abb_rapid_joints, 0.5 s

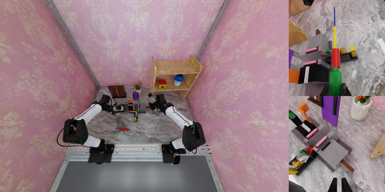R joints 23 81 58 -20 -16 -11, 354 -107 183, 53 53 -67, 67 -74 -5, 8. L joints -5 86 58 -43 54 89, 292 143 163, 11 -83 -55, -95 7 -31, 18. Camera -111 -54 898, 62 0 -79, 0 -100 0
T_ROB_R: MoveAbsJ [22.6,81.0,58.2,-19.9,-16.3,-11.3], vmax, fine, tool0;
T_ROB_R: g_MoveTo 7.7;
T_ROB_L: MoveAbsJ [-4.9,86.3,58.3,-42.7,54.0,88.9], vmax, fine, tool0;
T_ROB_L: g_MoveTo 17.6;

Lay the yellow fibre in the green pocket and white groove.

T_ROB_R: MoveAbsJ [22.2,79.8,59.7,-20.2,-14.6,-12.0], vmax, fine, tool0;
T_ROB_R: g_MoveTo 6.8;
T_ROB_L: MoveAbsJ [0.3,101.1,78.9,-58.1,49.6,87.7], vmax, fine, tool0;
T_ROB_L: g_MoveTo 2.5;
